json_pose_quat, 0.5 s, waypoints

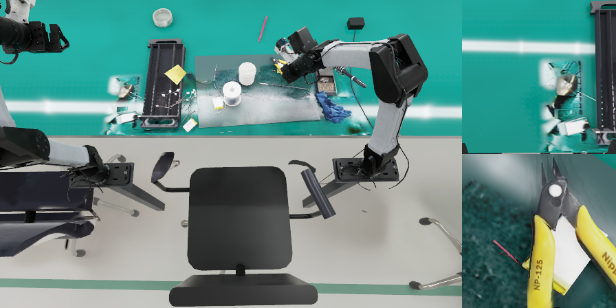R 379 -209 21, 35 24 -90, 55 -83 -1, 16. L 279 489 320, 50 -1 -86, -1 -100 1, 95. Camera -240 3 897, 33 0 -95, -2 -100 -1
{"right": {"position": [0.379, -0.209, 0.021], "rotation": [0.066, -0.934, -0.282, -0.209], "gripper": 0.016}, "left": {"position": [0.279, 0.489, 0.320], "rotation": [0.007, 0.966, -0.001, 0.260], "gripper": 0.095}}

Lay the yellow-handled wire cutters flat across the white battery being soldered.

{"right": {"position": [0.377, -0.211, 0.020], "rotation": [0.065, -0.935, -0.282, -0.205], "gripper": 0.032}}
